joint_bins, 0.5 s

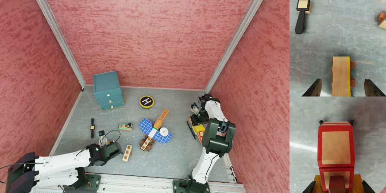R joints -14 116 93 -69 -1 -29, 368 -392 79, -3 0 -100, 27 -96 -1, 60. L joints -59 66 31 -44 -39 -73, 187 201 71, 60 20 -77, 31 -95 0, 61. Camera -78 -48 896, 63 3 -77, 6 -100 1

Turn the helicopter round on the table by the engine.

129 130 129 126 128 128 51 128 128 128 128 128 128 167
